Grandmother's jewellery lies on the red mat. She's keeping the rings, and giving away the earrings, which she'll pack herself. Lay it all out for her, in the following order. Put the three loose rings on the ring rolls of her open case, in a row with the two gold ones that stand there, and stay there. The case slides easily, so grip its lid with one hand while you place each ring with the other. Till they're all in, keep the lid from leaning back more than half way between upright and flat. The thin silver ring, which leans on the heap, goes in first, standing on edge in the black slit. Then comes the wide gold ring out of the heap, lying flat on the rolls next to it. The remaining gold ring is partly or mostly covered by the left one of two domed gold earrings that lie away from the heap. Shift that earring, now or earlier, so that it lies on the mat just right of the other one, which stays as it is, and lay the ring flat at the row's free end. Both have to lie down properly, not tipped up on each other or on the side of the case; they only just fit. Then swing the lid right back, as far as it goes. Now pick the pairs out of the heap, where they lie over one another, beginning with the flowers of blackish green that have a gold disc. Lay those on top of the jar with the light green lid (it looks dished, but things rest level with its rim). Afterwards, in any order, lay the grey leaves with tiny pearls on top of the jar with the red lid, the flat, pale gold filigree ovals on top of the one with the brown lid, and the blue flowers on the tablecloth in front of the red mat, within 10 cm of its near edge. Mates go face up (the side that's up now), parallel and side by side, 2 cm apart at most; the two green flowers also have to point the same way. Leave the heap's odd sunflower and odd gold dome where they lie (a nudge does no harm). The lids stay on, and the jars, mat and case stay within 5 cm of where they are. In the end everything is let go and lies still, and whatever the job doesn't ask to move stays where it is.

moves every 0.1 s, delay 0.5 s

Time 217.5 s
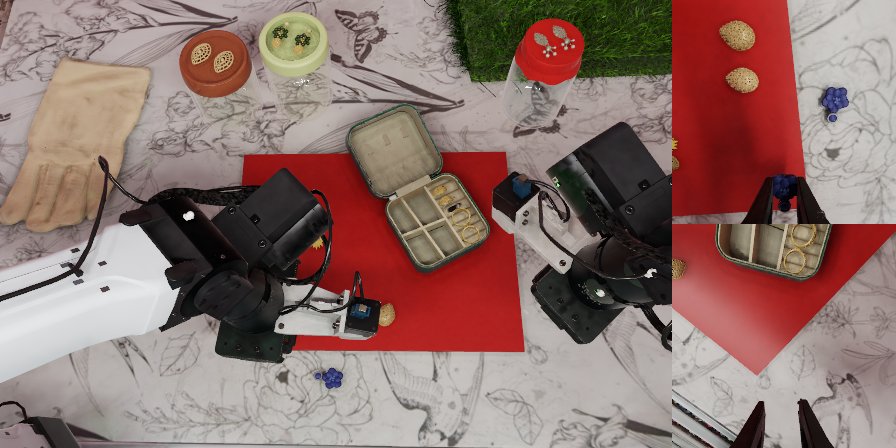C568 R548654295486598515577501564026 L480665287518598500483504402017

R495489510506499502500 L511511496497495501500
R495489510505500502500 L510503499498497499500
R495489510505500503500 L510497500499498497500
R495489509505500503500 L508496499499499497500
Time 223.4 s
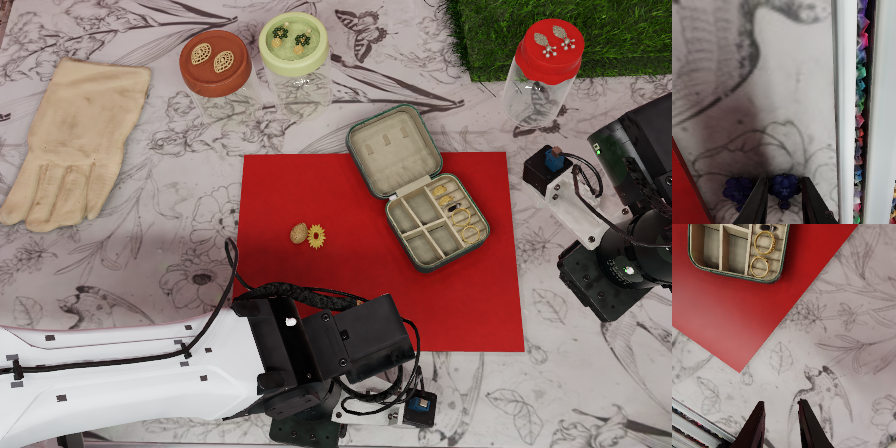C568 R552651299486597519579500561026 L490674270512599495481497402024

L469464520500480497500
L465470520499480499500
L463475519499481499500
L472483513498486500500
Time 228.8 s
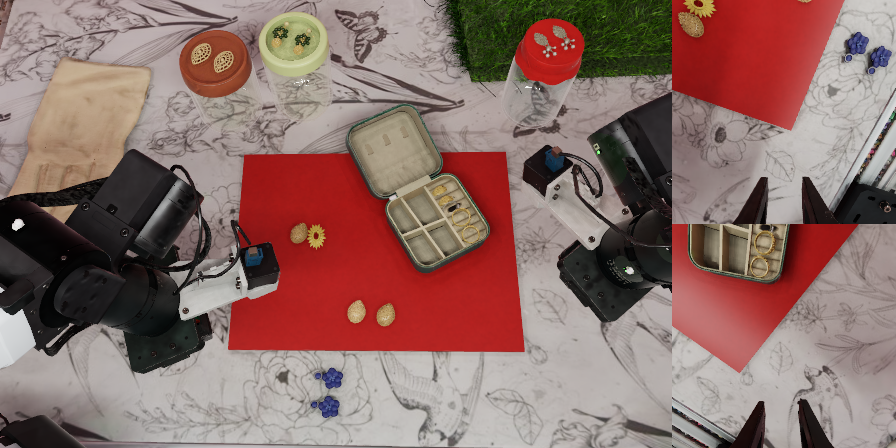C568 R552651299486597519579500561026 L459654288520598506532499405024

done
